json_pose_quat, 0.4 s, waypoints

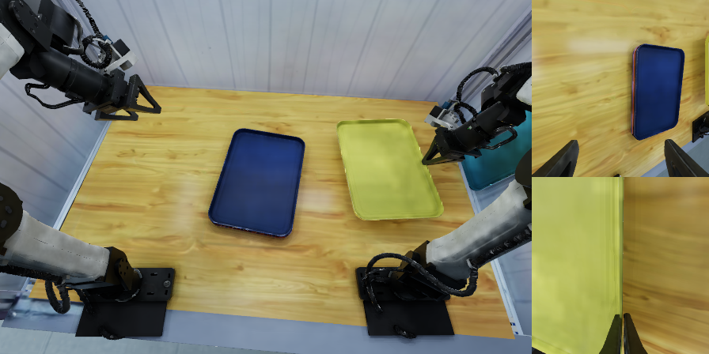R 287 -419 76, -3 31 -95, 3 -95 -31, 3. L 326 260 214, 18 -51 -84, -17 -86 48, 76. Camera -33 0 615, 45 0 -89, 0 -100 0
{"right": {"position": [0.287, -0.419, 0.076], "rotation": [0.158, -0.987, -0.016, 0.012], "gripper": 0.003}, "left": {"position": [0.326, 0.260, 0.214], "rotation": [0.257, 0.958, -0.061, 0.108], "gripper": 0.076}}

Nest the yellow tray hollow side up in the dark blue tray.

{"right": {"position": [0.262, -0.254, 0.098], "rotation": [0.175, -0.983, 0.056, -0.007], "gripper": 0.000}, "left": {"rotation": [0.257, 0.958, -0.061, 0.109]}}
